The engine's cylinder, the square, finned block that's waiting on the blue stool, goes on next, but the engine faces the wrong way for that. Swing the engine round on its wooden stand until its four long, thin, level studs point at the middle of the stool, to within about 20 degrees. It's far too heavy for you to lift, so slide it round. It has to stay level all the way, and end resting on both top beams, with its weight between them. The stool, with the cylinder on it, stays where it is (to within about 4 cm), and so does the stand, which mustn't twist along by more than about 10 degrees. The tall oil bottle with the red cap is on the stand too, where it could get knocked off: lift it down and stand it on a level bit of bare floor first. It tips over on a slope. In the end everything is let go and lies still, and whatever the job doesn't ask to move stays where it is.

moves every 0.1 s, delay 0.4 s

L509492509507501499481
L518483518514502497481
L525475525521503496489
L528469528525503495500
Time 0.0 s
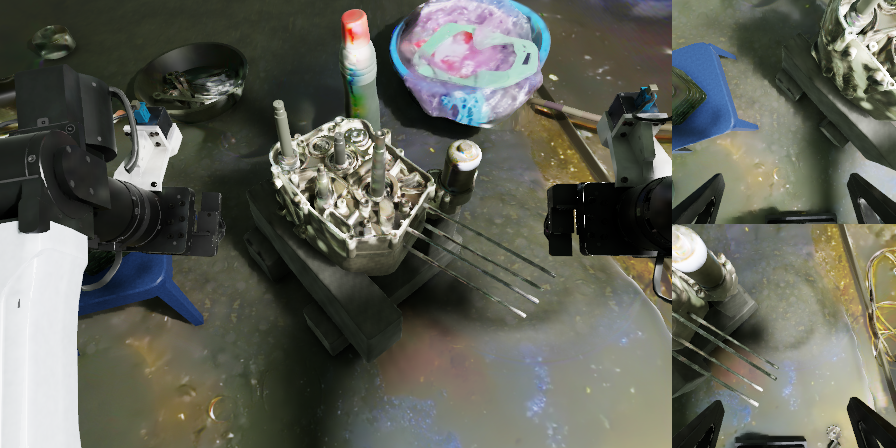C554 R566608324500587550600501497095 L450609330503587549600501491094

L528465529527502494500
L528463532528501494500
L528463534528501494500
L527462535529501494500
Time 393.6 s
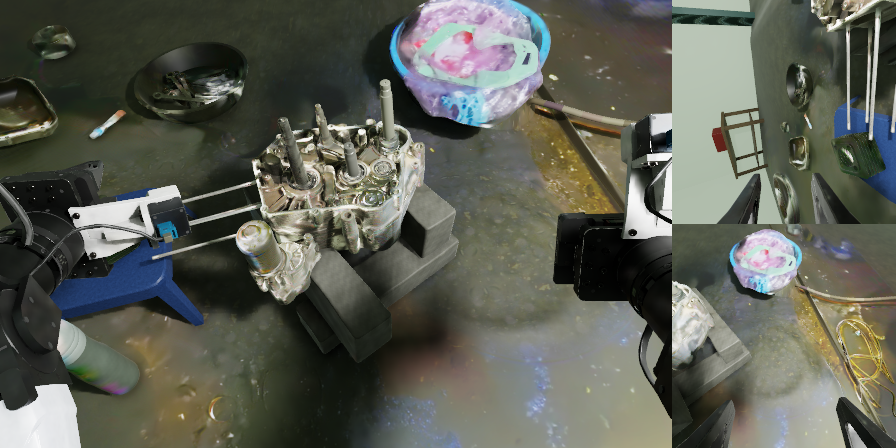C554 R564597320511554583599489494079 L434588332496536593499593464040

R482511499495490504500
R485510499496492503500
R488507500497493502500
R492504500498496501500
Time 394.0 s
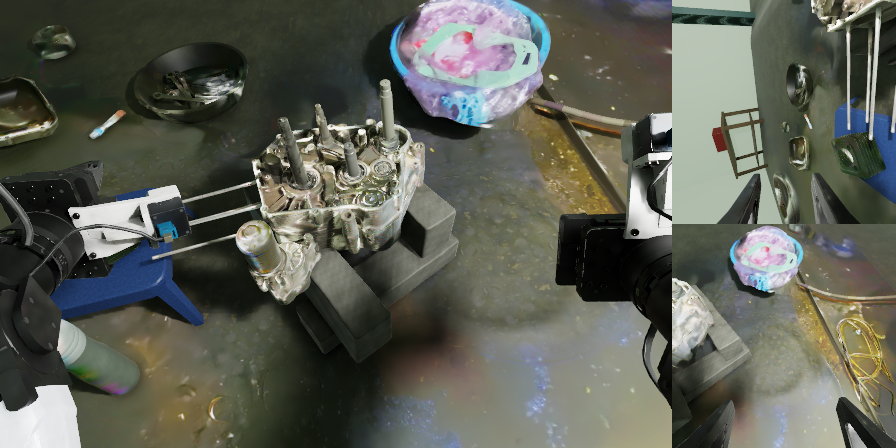C554 R563598320510555583599490495079 L434588332496536593499593464040

R496503500
R498502501
hold
hold
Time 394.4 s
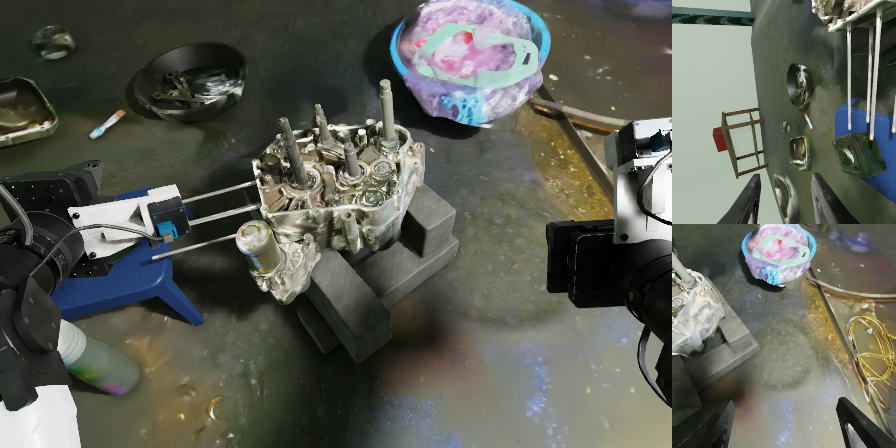C554 R560600319503558581600492502079 L433588332496536593499593464040

R502500500
R503500500
R502500500
R502500500
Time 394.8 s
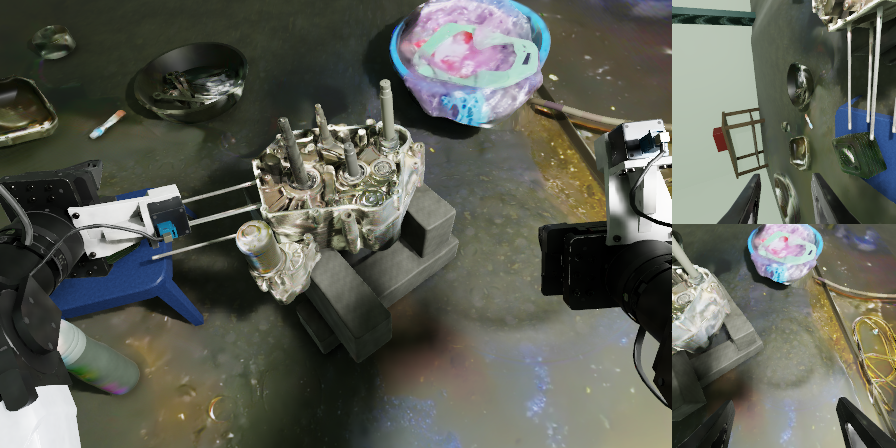C554 R559600319501559581600492504079 L433588332496536593499593464040

hold
hold
hold
hold
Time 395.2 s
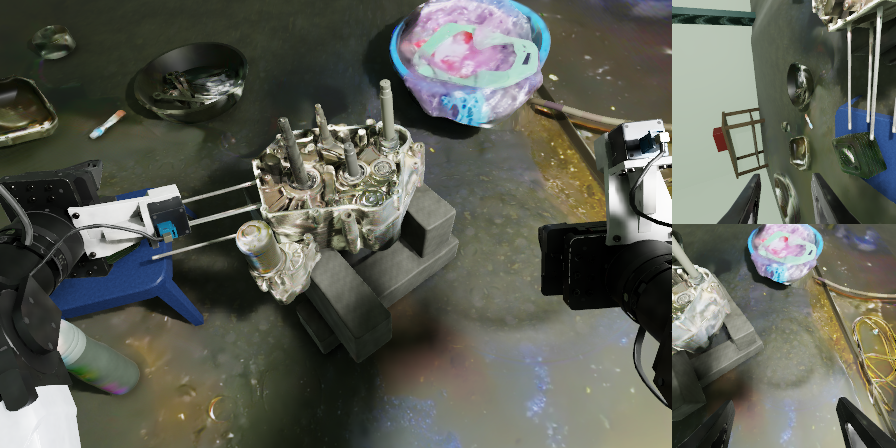C554 R559600319502559581600492504079 L433588332496536593499593464040

hold
hold
hold
hold
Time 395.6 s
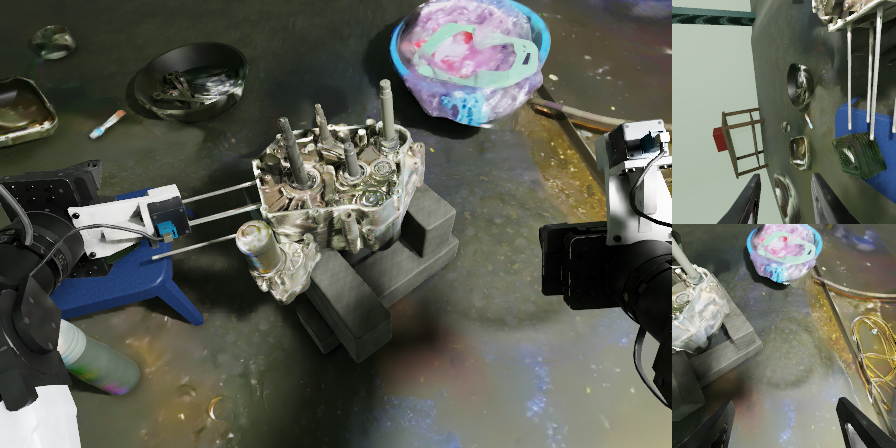C554 R559600319502559581600492504079 L433588332496536593499593464040

hold
hold
hold
hold
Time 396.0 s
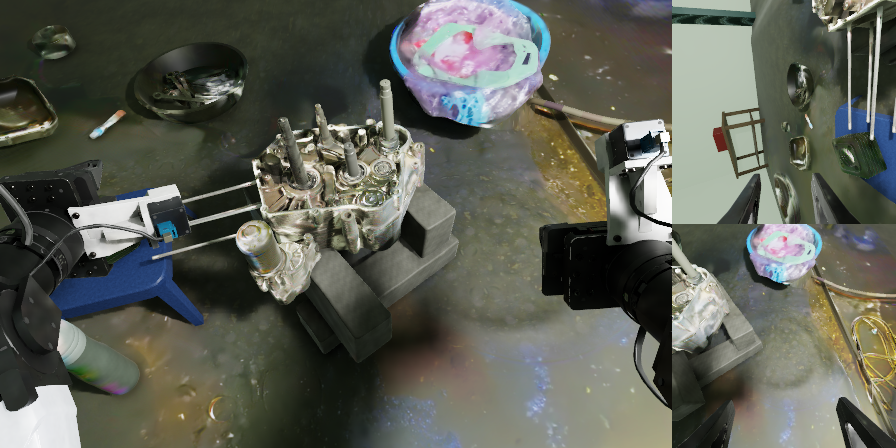C554 R559600319502559581600492503079 L433588332496536593499593464040

done
